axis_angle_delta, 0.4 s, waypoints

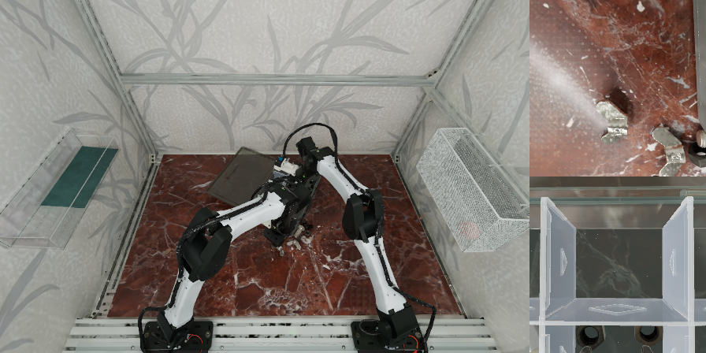R 523 -48 56, 20 42 -89, 89 -45 -2, 26. L 268 4 77, 0 0 -100, 78 -62 0, 38. Camera -117 51 886, 63 0 -77, 0 -100 0

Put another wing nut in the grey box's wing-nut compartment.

right position: -9.9 -7.5 6.1; rotation: -0.15 0.26 -0.95 22.2; gripper: 3.2
left rotation: -0.75 -0.66 -0.01 0.1; gripper: 3.9
